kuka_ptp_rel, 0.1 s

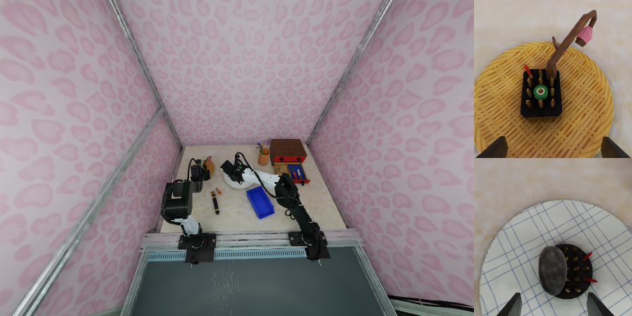R joints 54 133 114 -42 39 49, 410 79 105, 71 -7 -70, -10 -100 -1, 51. L joints 3 96 38 23 2 -2, 426 324 71, 81 3 -58, 6 -100 3, 69. Camera -134 87 887, 64 -1 -77, -2 -100 -1

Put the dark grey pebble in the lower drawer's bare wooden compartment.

R: GRIP(52.4)
L: PTP_REL {A1 -0.02, A2 0.03, A3 0.01, A4 0.18, A5 -0.03, A6 0.07}
L: GRIP(69.2)
